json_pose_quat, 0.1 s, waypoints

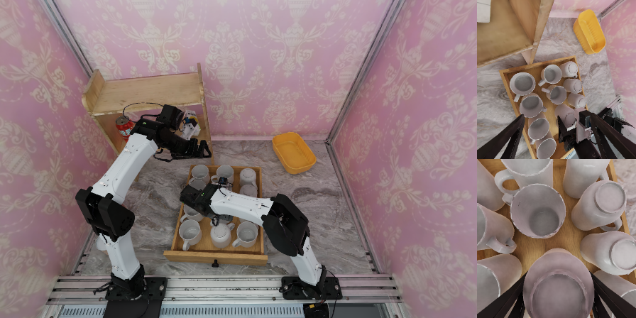R 262 14 103, 43 -16 -89, -26 -96 5, 76. L 400 97 272, 28 -48 -83, -30 -87 40, 94. Camera -125 -55 890, 63 0 -77, 0 -100 -1
{"right": {"position": [0.262, 0.014, 0.103], "rotation": [0.053, 0.965, -0.121, 0.227], "gripper": 0.076}, "left": {"position": [0.400, 0.097, 0.272], "rotation": [0.232, 0.949, -0.115, 0.178], "gripper": 0.094}}

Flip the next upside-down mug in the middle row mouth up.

{"right": {"position": [0.267, 0.019, 0.163], "rotation": [0.031, 0.957, -0.128, 0.259], "gripper": 0.062}, "left": {"position": [0.386, 0.101, 0.284], "rotation": [0.285, 0.945, -0.066, 0.145], "gripper": 0.095}}
